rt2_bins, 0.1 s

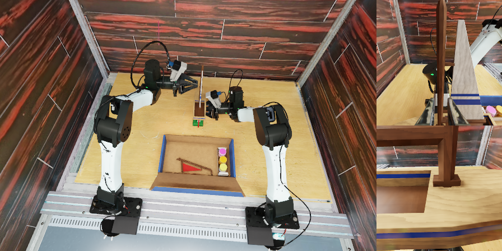R 458 -4 94, -1 99 -15, 100 0 -2, 20. L 463 25 257, 2 -100 0, -100 -2 -1, 16. Camera -159 16 883, 55 3 -84, 7 -100 1

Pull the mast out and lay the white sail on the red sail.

0 128 128 128 128 128 128 238 129 127 129 128 128 128 207
